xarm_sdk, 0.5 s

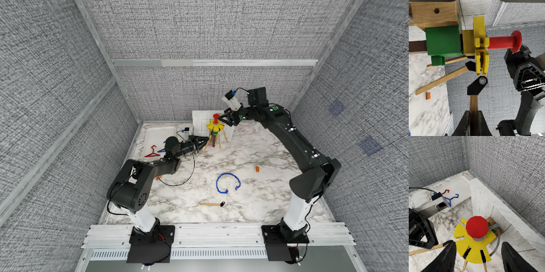R 460 -30 337, 48 72 -50, 83 -56 0, 54. L 386 51 236, 40 -91 8, -11 4 99, 10. Camera -57 67 796, 64 0 -77, 0 -100 0
right.set_servo_cartesian([460.0, -29.7, 336.5, -179.6, -59.9, 55.5])
right.set_gripper_position(497)
left.set_servo_cartesian([386.3, 50.7, 236.0, 85.6, -4.7, 24.3])
left.set_gripper_position(88)

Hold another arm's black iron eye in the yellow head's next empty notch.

right.set_gripper_position(503)
left.set_servo_cartesian([397.2, 48.6, 236.6, 85.6, -4.6, 24.8])
left.set_gripper_position(0)
